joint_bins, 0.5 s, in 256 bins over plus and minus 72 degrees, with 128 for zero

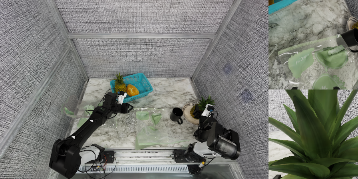R joints -34 83 5 74 -18 1, 300 -447 143, 96 -28 -6, -29 -96 -3, 70. L joints -22 69 48 -21 29 -22, 281 98 193, 41 -71 -58, -40 -71 58, 41. Camera -121 66 887, 63 0 -78, -1 -100 0

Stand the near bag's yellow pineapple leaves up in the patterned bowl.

128 77 159 29 127 122 196 128 128 128 128 128 128 113
